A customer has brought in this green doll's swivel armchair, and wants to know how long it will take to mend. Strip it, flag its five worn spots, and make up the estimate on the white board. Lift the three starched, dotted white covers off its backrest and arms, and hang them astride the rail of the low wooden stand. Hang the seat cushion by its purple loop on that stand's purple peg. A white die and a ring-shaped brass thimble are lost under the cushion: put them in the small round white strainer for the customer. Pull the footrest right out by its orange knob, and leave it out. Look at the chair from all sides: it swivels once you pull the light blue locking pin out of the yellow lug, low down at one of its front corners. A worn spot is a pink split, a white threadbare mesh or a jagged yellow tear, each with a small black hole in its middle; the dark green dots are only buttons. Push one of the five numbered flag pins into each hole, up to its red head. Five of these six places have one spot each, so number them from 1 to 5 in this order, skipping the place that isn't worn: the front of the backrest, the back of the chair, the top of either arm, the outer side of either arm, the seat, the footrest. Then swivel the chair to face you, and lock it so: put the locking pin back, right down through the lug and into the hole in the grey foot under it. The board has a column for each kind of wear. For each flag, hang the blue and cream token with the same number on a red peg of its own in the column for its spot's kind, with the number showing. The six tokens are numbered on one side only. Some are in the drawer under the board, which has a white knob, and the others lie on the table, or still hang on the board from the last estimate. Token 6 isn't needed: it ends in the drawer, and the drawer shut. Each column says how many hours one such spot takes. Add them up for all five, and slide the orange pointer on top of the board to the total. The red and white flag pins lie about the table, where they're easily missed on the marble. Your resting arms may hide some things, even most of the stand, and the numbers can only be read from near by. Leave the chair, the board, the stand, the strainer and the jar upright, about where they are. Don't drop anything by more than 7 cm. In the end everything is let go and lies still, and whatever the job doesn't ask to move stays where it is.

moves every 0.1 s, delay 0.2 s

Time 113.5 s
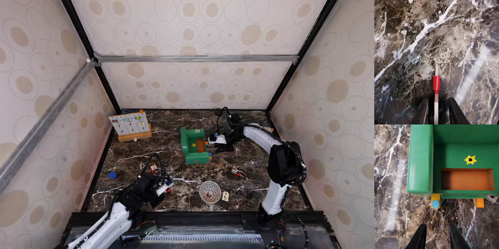C551 R543700365442581495490499600028 L472719311548582531555499417010

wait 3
L498496497499502502498
L497493494498504503498
L500473506508509503498
L504453520519513502498
L506447538533518503498
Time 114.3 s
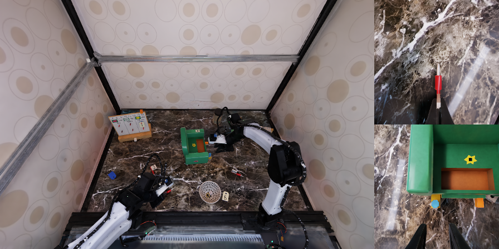C551 R543700365442581495490499600028 L471718310547583529554499416003

L505451549543521506498
L503460552547521510498
L503460554549520512498
L503460554549518515498
L501461553549516517498
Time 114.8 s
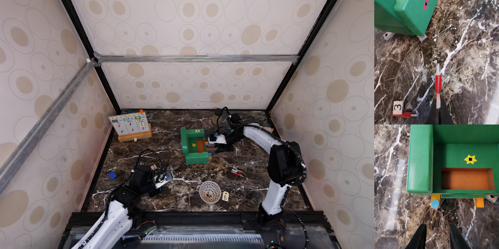C551 R543700365442581495490499600028 L472702326550568553536540416003

L501462552548513519498
L500460551548510520498
L499459549547507521498
L497458547546504521498
L496458544544501521498
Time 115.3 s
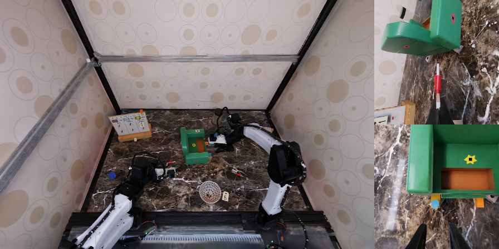C551 R543700365442581495490499600028 L472694344549547573510581442003

L495458542543500520498
L495462539539498520498
L494464537536496519498
L498472529528496514498
L503478523521496510498
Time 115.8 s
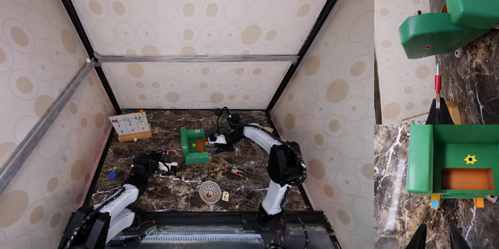C551 R543700365442581495490499600028 L472690358543528586485596476003

L507483514514498505498
L509487508508499502498
L506485505506499500498
L503485505505499499498
L501485506505498499498
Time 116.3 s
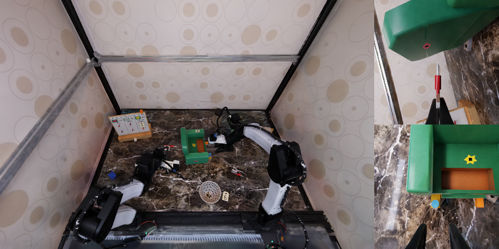C551 R543700365442581495490499600028 L473690362541523588477596486003

L501485506505498499498
L501485506505498499498
L501485506505499499498
L501487505505499499498
L500492503503499500498
L500497501
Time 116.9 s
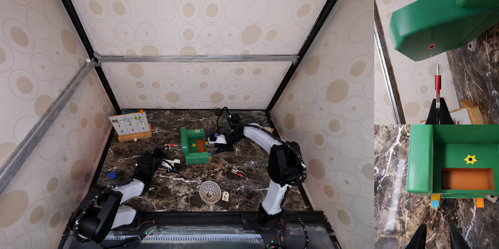C551 R543700365442581495490499600028 L474687363540520589477597489003

hold
hold
hold
hold
L505501501499501500498
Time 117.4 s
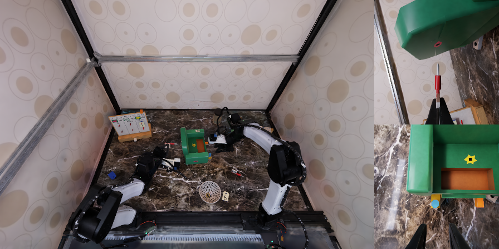C551 R543700365442581495490499600028 L474687364539519590477597490003

L509502502499502500498
L511503502
L510506502498502500498
L506505502
L505502502
L506501502
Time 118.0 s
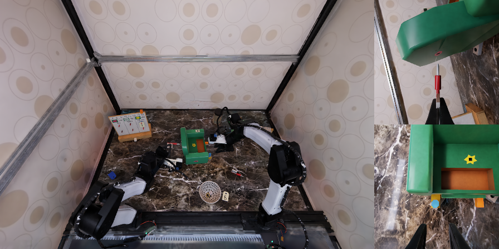C551 R543700365442581495490499600028 L477687364542520589476597489003

L509502502
L506502502499500499498
L503502502
hold
hold
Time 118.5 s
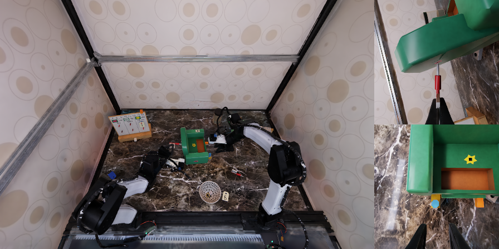C551 R543700365442581495490499600028 L480688365543520588476596490003

L500502500
L500502500
hold
hold
hold
hold
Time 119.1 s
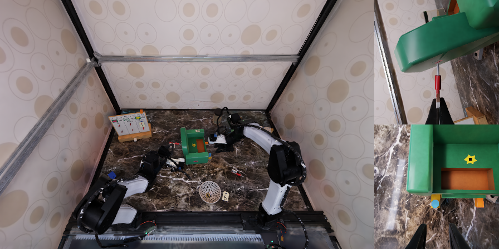C551 R543700365442581495490499600028 L480688365542520588476597489003

hold
hold
L501501499
L502501499
L502502500
L501502500
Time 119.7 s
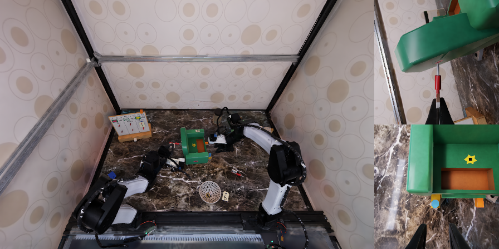C551 R543700365442581495490499600028 L480688365542520588477597489003

L501501500
L502500500
L502500500
L502500500
L503500501
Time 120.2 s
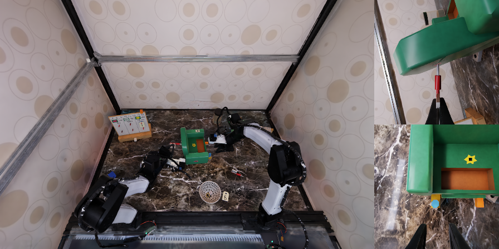C551 R543700365442581495490499600028 L481688365542520588477597489003

L504500501
L504500501
L503499500
L501500500
hold
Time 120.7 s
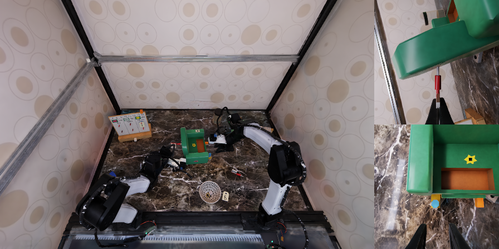C551 R543700365442581495490499600028 L482689365541520589477597489003

hold
L503500500
L504500500
L506501501
L506501501
L506501500
L505501500
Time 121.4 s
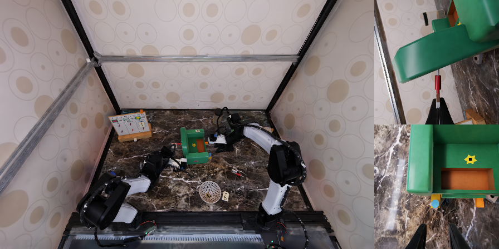C551 R543700365442581495490499600028 L483689365542520589477597489003

L504501500
L504501500
L503500500
L503500500
L503500500
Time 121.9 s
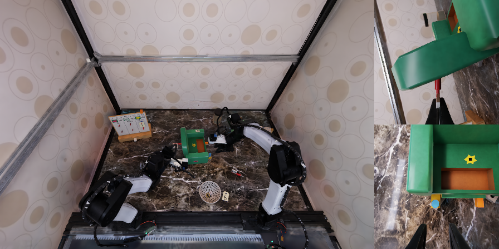C551 R543700365442581495490499600028 L484689365541520589477597489003

L503500500
L503500500
L503500500
L503500500
L503500500
L503500500
L503500500
L503500500500502500518
L503500500500502500518
L502500500500501500513
L499501499
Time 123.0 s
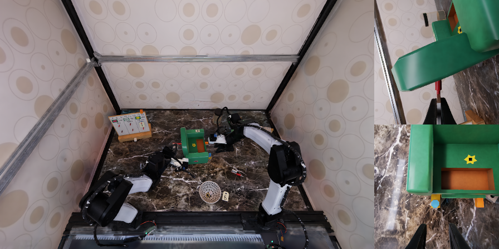C551 R543700365442581495490499600028 L485689366542520589477597489020

L498502499
L497502499
L497502499
L498502499
L498502499
L498502499
L498502499
L498502499
L498501499
hold
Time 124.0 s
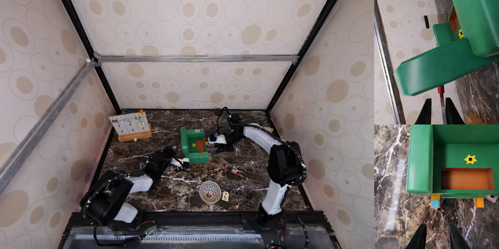C551 R543700365442581495490499600028 L486689365542520588477597489020

hold
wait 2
R498503501500501500500 L498500498
R496506502 L497501496499500501500
R495509502 L495500493
R495512501500502499500 L494497491
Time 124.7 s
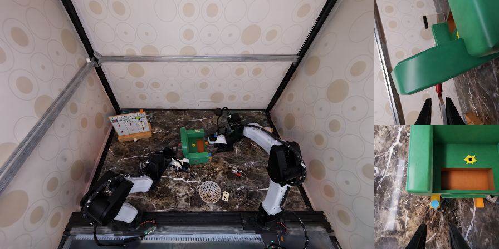C551 R543701365442581495491499600028 L485690365542521588476596488020

R495511498 L493499490
R495509497499501499500 L493502489
R496505498 L492504489497501502500
R498502500 L491504488497501502500
R498502499 L491504488497501502500
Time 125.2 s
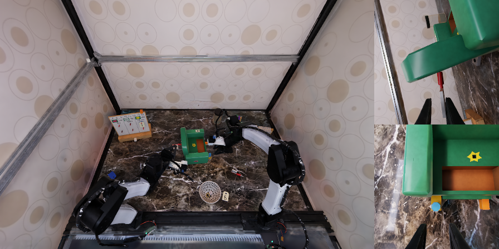C551 R542704365442581495492500600028 L483688361542519589477597490020

R498502499 L492506487496501503500
R498502499 L491509485494502503500
R498501499 L490512483492501502500
L487516481487500500500
L485520479482499497500
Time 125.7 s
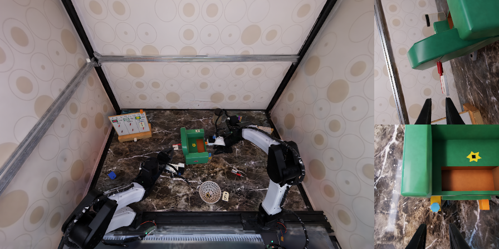C551 R541704364442582495492500600028 L479687356542520589477597489020

L483520479476496491500
L482522479470493487500
L482521479466491483500
L481515479464489480500
L480507479463486475500
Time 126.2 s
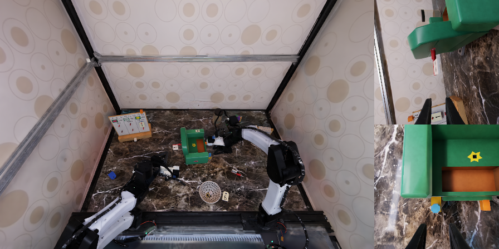C551 R541704364443582495492500600028 L471688349538532587490595469020

L480505477462484472500
L481505475462482470500
L482504474462482468500
L483502474464481467500
L484500475465480467500
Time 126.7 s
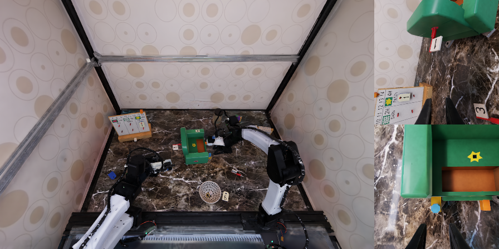C551 R541704364443582495492500600028 L462686345532551580530574440020

L486498475467480466500
L487497475469480466500
L488495476472480466500
L490495478473481467500
L492495482478484472500
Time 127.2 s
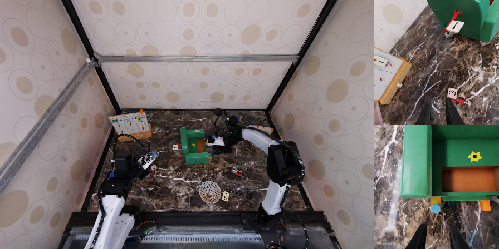C551 R541704364443582495492500600028 L451683339530563572572534440020

L493494486482486476500
L497494490489491484500
L498493494493495490500
L502494495496499493500
L503494497498500495500
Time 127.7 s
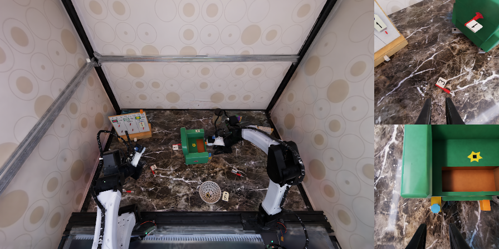C551 R541704364443582495492500600028 L445682336531568566588505453020

L504495496498501496500
L505494496499502497500
L505494497499502497500
L505494497499502497500
L504495498499502498500
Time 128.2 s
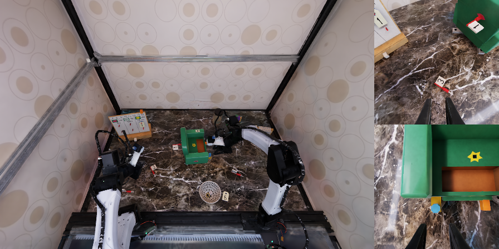C551 R541704364443582495492500600028 L445681336532568566589503454020

L503498498
L501500498
hold
hold
hold
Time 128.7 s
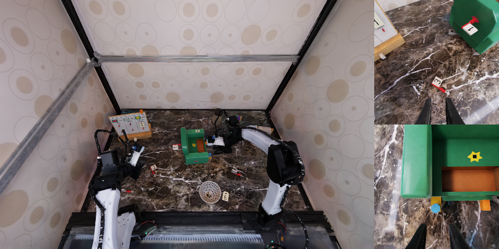C551 R541704364443582495492500600028 L446680335534568565588500453020

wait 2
R497505499
R493510499
R490514499
R489514501
R492512503
R494513503500501500500
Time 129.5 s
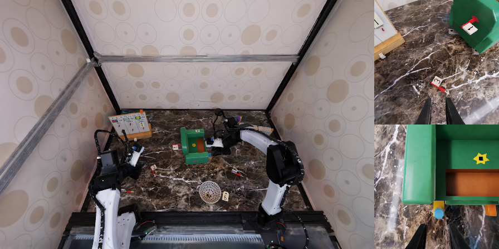C551 R539707363443582495491500600028 L446680335534568564588500453020

R495513503
R495514503
R496512503
R497512503
R497512502
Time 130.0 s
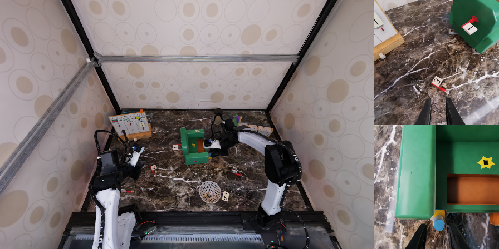C551 R536710363442581495490499600028 L446680335534568564588500453020

R497512502
R498510502
R499508503
R500507502
R500507502
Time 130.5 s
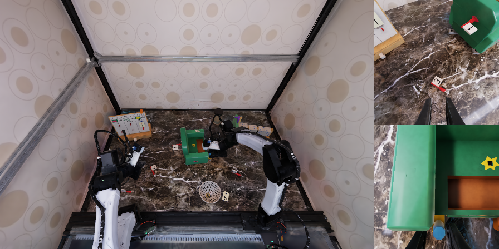C551 R535711363442581495490499600028 L446680335534568564588500453020

R501507501
R501506501
R501506501
R500504501
hold
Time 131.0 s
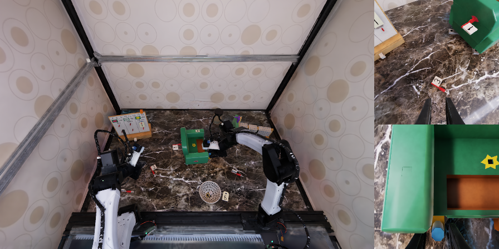C551 R535713363442582495491500600028 L446680335534568564588500453020

hold
hold
hold
R500499500500500500472
R500499500500500500472
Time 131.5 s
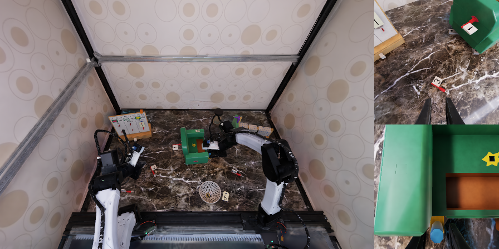C551 R535713363443582495492500600028 L446680335534568565588500453020

R500499500500500500487
R500499500500500500487
R500499500500500500487
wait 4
R500497500
R500495500
R500492500
R500489501
R500487501
R499485501
R499486501
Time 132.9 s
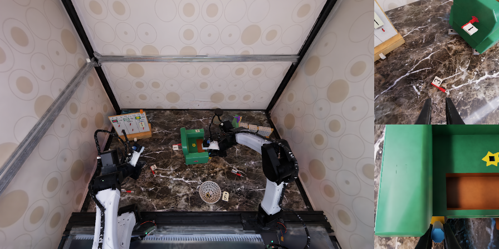C551 R535713363443582495492500600013 L446680335534568565588500453020

R499487501
R499488502
R500488502
R500490502
R500491501
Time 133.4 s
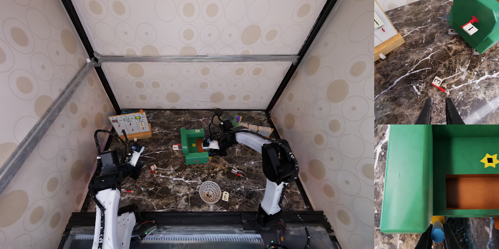C551 R535711363443582494492501600013 L446680335534568565588500453020

R500493501
R500496502
R500499502
R500500501
hold
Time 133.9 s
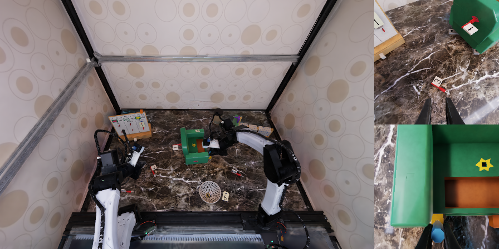C551 R535709363443582496492500600013 L446680335534568565588500453020

hold
R499501500
R499501499500501500490
R497501496500503500490
R496501493499504500490
R493502490500506500490
R490502487499508500490
R485503483499510500490
R482503482498512501490
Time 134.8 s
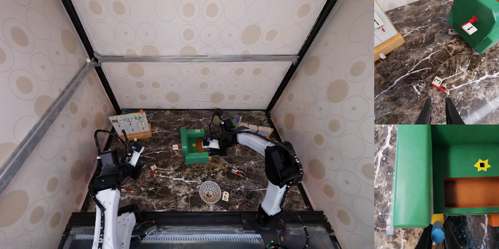C551 R535709362443582500497498600013 L446680335534568565588500453020

R479504482498513501490
R478504484497514502490
R477504486497514502490
R477504488498515502490
R477503491498515502490
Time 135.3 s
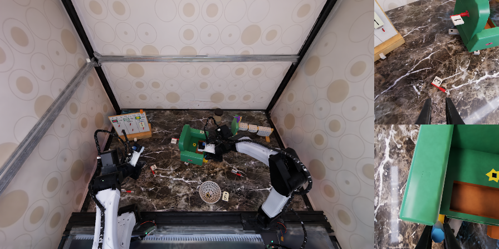C551 R528708356444583508511498599013 L446680335534568565588500453020

R476503492499515502490
R476503495499515502490
R475503496499515502490
R475503498499516502490
R474503500499516502490
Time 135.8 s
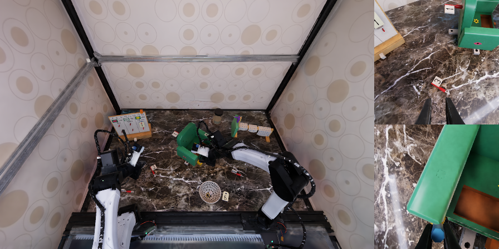C551 R520709352447583516527499596013 L446680335534568565588500453020

R473503502499515503490
R472504504499515503490
R472504506499514503490
R473504508499512503490
R476504508500511503490
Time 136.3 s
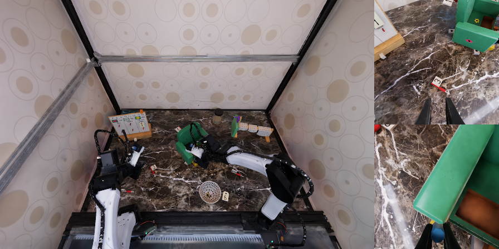C551 R512708351451583526544498590013 L446680335534568565588500453020

R482504507500507503490
R484504507501506502490
R484504507501506502490
R483504508501506502490
R484504508501505502490
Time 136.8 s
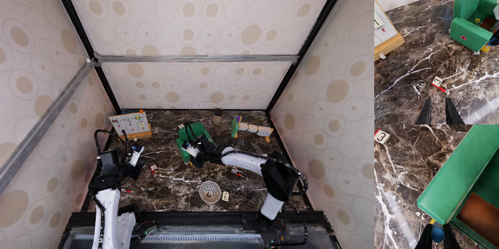C551 R508708352453583529552499585013 L446680335534568565588500453020

R485504508501505502490
R485505508502505502490
R487504507502504501490
R489505507502503501490
R491504506
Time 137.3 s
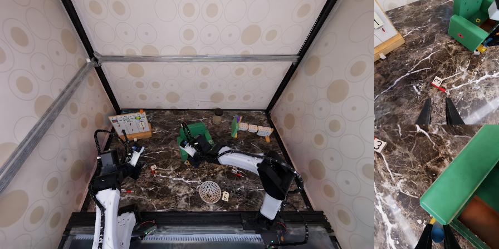C551 R505708353454583532557500582013 L446680335534568565588500453020

R492504505
R492505505
R492504505
R493504505
R494501504
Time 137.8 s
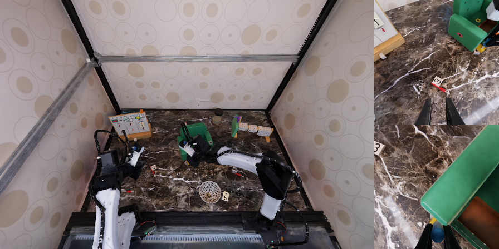C551 R504709354455583532558500581013 L446680335534568565588500453020

R496499504
R497498503
R498498502
R499498501
hold
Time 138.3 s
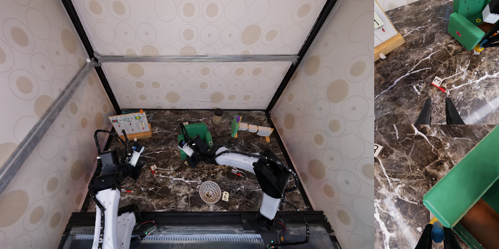C551 R503710354454582533558499581013 L446680335534568565588500453020

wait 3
R500501501
hold
R500503501
R499504501
R499505501
R500506501499500499490
R500506500
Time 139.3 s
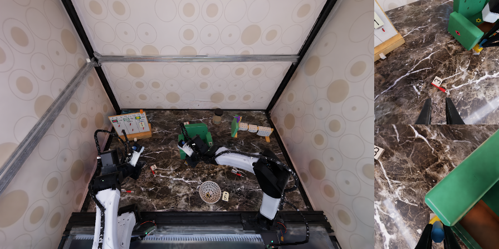C551 R502710355453582534558499581013 L446680335534568565588500453020

R501506500
R502507500
R502508500498500498490
R502509500498500498490
R502510500498500497490
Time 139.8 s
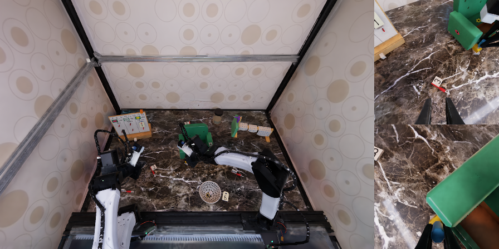C551 R501710355453582534558499581013 L446680335534568565588500453020

R503510499498500497490
R503510499498500497490
R503510499498500498490
R503511499
R503511499
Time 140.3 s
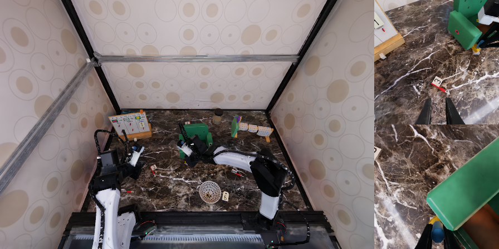C551 R501711356454582533558499581013 L446680335534568565588500453020

R503511499
R503511499
R503511499
R503510499
R503511499
R503511499
R503510499
R503509499
R504507498
R505506498
R505506498
R506506497
R506506497
R507507497
R507507497
R507508496
R507509496
R507510497
R506511497
R505511497
R505511498
R505511498
R505511498
R505511498
R505511498
R505511498
R504511497
R504511497
R504511497
R504507498
R503504498
R503502499499500499490
R502499499500500500490
R502498499
R502497499
R502497499
R502497499
R502497499
R502497499
R502497499
R502497499
R502497499
R502497499
R502497499
R502497499
R502497499
R502497499
R501497499
R501498499
R501498499
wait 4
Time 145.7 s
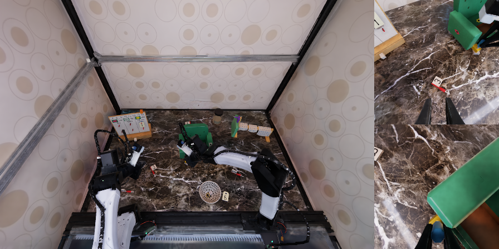C551 R501710356454582534558499581013 L446680335534568565588501453020

R501501499
R502502499
R502502498
R503502498
R503503498
R503504498
R502504498
R502505498499500499490
R502505499
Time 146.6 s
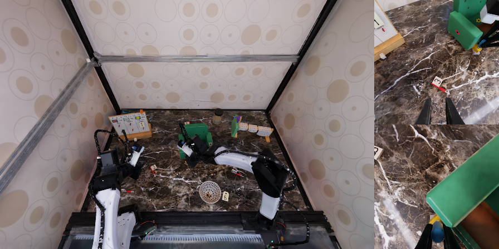C551 R502710355454582533558499582013 L446680335534568565588501453020

R502506499
R502507499499500498490
R501508498
R501509498
R501511499
R501512500
R501512500
R500513500
R500513501
R500513501
R500513501
R500513501
R500513501
R500513501
R500511500
R500506500
R500503500
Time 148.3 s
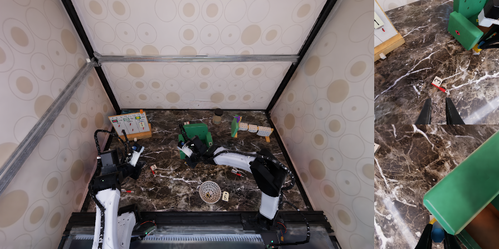C551 R502713355455583533558499581013 L446680335534568565588501453020

R501502499
R501502499
R501502500
R501502499
R501502499
R500502499
R501502499
R501502499
R501502499
R501502499
R501502499
R501502499
R501502499
R501502499
R501502499
R501502499
R501502499
R501502499499499499517
R501502499499499499517
R501502499499500499515
R498494501
